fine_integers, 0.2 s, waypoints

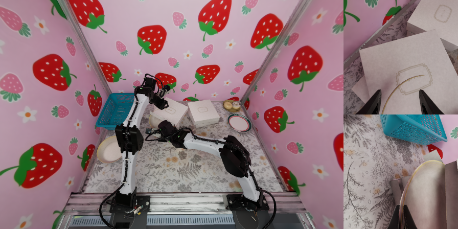R 379 175 114, 63 53 -57, 76 -24 61, 7. L 542 133 196, 40 -50 -77, -77 -64 1, 54. Camera -51 89 798, 64 -1 -77, -1 -100 0
37899,17518,11402,19651,18986,14172,681,54191,13326,19630,24509,-11433,8734,5434

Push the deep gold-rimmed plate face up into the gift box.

38117,17500,11945,19592,18886,14318,0,54108,13419,20055,24504,-11485,8869,5506
